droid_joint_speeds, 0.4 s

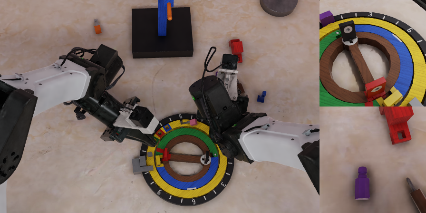R joints 37 105 44 10 32 32, 367 -144 39, 75 -11 -66, -13 -99 2, 28. L joints -27 120 72 -47 60 96, 242 20 58, -43 -75 -50, -87 50 0, 0. Camera -6 -1 845, 39 0 -92, 0 -100 0

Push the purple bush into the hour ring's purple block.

[-0.07, 0.13, 0.06, 0.10, -0.06, -0.06, 0.70, 0.00, 0.00, 0.00, 0.00, 0.00, 0.00, 1.00]
